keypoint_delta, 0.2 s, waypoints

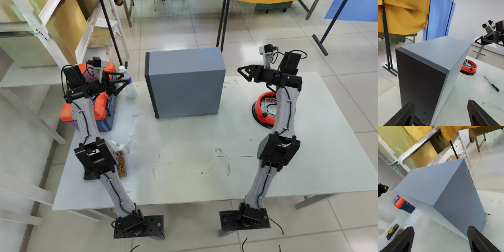R 233 586 663, -74 25 62, 65 51 56, 68. L -287 594 623, 85 9 52, 53 -22 -82, 67. Camera 956, -1 84 54, 100 1 0

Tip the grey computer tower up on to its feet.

done
